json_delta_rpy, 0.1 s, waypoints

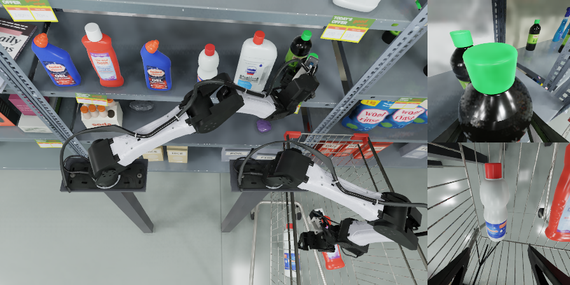R -159 -466 -675, -13 20 -97, -6 -98 -20, 80. L 365 -379 -283, 84 -50 -22, -51 -86 -2, 70. Camera -253 10 476, 42 -9 -90, -2 -100 9

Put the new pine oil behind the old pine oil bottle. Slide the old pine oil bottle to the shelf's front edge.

{"right": {"position": {"x": -3.0, "y": 8.9, "z": -10.9}, "rotation": {"roll": 0.9, "pitch": 0.0, "yaw": 0.4}, "grip": 0.87}, "left": {"position": {"x": -1.3, "y": 1.2, "z": -5.4}, "rotation": {"roll": 0.8, "pitch": 0.5, "yaw": 0.1}, "grip": 1.00}}
